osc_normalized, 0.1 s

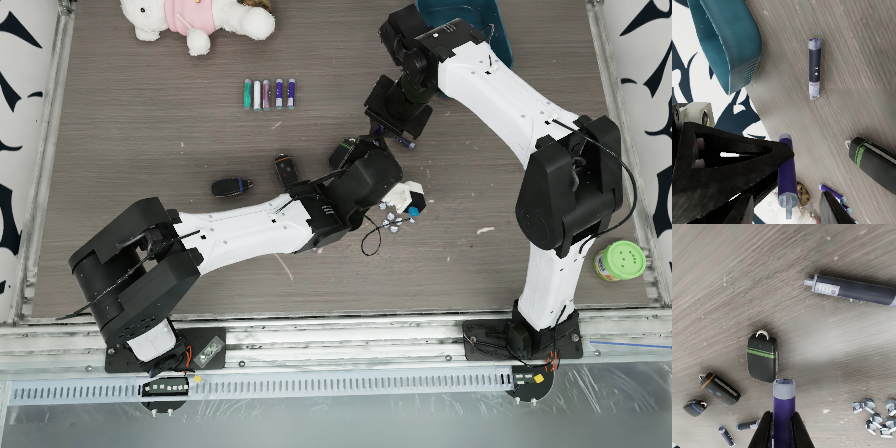R 359 -69 97, 0 32 -95, -49 -82 -28, 12. L 316 -54 116, 80 -30 -53, -37 44 -82, 42. Camera -44 26 861, 29 -2 -96, -3 -100 1

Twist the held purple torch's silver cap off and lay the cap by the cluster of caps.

[0.000, 0.000, 0.000, 0.000, 0.000, 0.000, 1.00, 0.000, 0.000, 0.000, 0.000, 0.000, 0.000, 1.00]
